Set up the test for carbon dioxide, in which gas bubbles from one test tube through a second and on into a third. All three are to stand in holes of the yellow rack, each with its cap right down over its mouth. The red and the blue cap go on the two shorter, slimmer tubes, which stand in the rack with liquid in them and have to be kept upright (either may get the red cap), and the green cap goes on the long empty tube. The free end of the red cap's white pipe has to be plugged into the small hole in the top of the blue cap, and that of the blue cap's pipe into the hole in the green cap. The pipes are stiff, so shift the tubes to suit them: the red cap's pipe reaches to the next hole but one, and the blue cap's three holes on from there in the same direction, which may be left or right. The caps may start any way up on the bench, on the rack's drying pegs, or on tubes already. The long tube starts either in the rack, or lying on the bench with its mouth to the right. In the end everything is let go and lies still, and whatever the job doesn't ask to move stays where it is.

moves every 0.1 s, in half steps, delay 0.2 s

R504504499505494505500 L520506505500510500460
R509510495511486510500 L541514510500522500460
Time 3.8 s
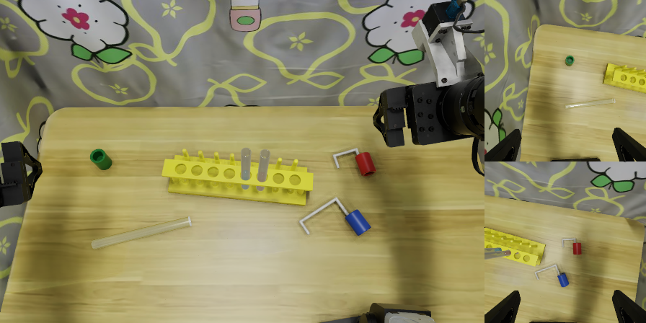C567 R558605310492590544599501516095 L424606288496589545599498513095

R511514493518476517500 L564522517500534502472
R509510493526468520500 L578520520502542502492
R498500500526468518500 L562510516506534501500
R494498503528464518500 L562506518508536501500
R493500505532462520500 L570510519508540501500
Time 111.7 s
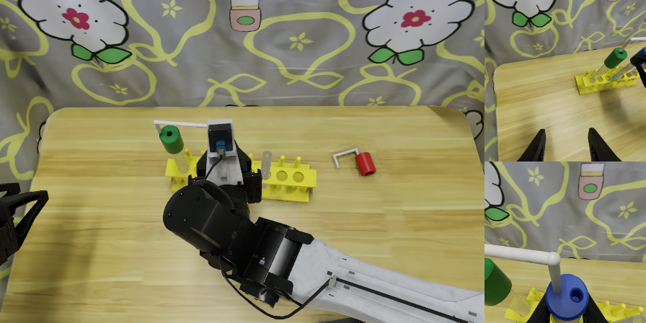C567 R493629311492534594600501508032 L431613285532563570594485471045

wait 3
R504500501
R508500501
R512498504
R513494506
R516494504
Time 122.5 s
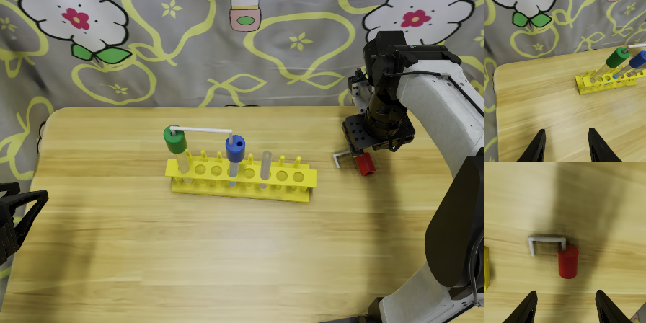C567 R564661322514599497597487520061 L431613285532563570594485470045

R507510491488500500500
R504506488490500501500
R502500488492500501500
R501498490492500501500
R501498490492500501500
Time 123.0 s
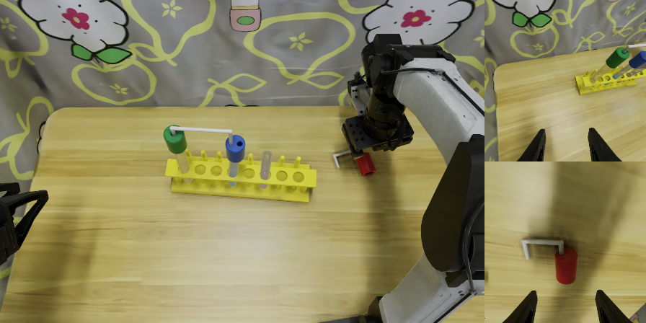C567 R565663322515599493597487521061 L431613285532563570594485470045

R501500490492500501500
R502500488494500501500
R499500490
R499500494
hold
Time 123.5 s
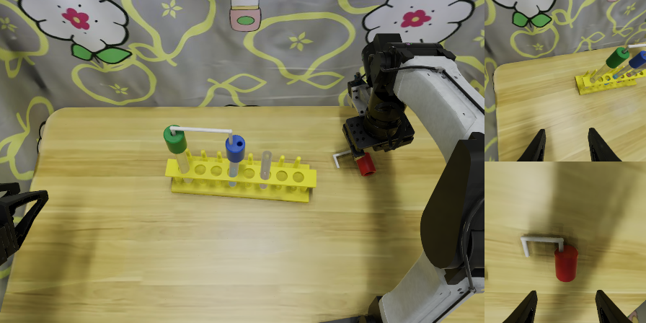C567 R565663321515598491597487521061 L431613285532563570594485470045

hold
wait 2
R500510500502500500493
R502520498502500500493
R506538497504500501500
R509548495
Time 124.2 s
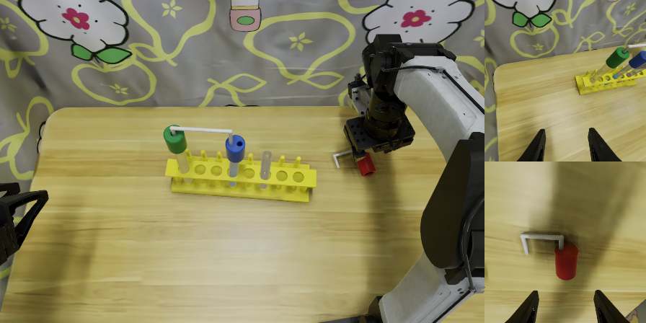C567 R565663321515598490597488521056 L431613285532563570594485470045

R506540499
R505534507506500501500
R503532508506498501500
R504536503
R504534501
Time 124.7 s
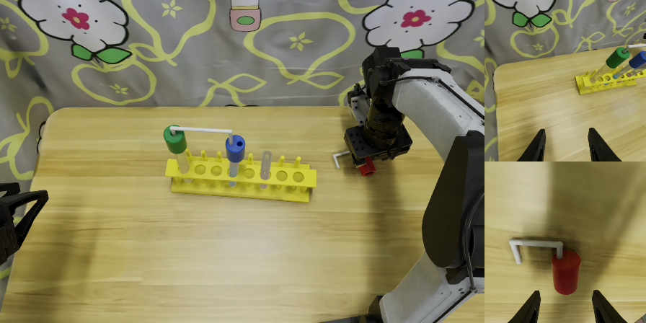C567 R567669320515598491597487521054 L431613285532563570594485470045

R502526500
R502524500
R502524500
R502528498
R503528496
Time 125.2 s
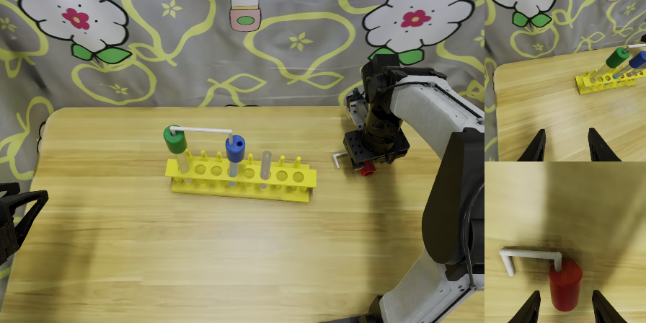C567 R567673320515599492597487522054 L431613285532563570594485470045

R503522496
R500514498
R500510498
R500510498
R501510496
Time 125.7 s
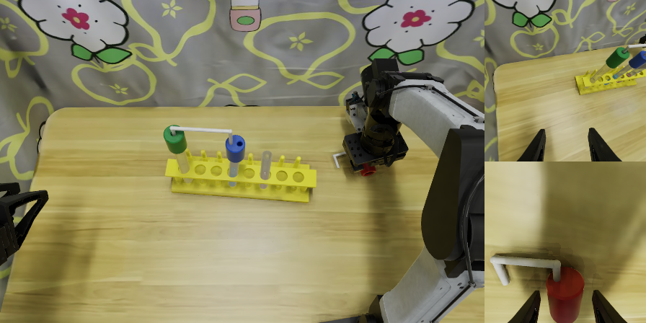C567 R568676320515599492597487522054 L431613285532563570594485470045

R501508496
R500506498
hold
hold
hold
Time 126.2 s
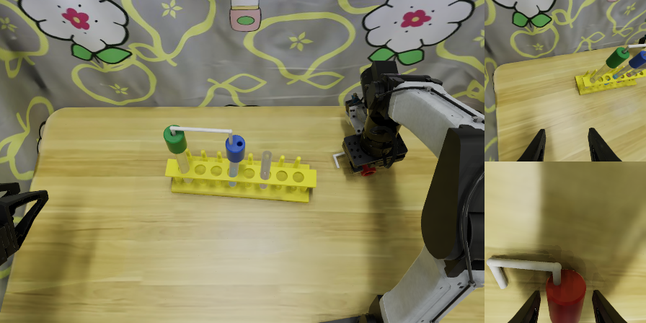C567 R568677319515599492597487522054 L431613285532563570594485470045

hold
R498500498500500500460
R498500498500500500460
R500500498500500500466
R498498500500500500469
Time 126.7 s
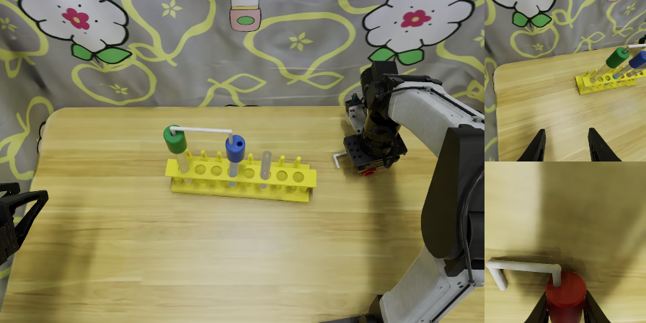C567 R568677320515599492597487522033 L431613285532563570594485470045

R498498500500500500469
R498500498500500500469
R500488498
R498478498
R502460498504500501490
R506440499506500501490
R522418505518500502490
R538402515532500504490
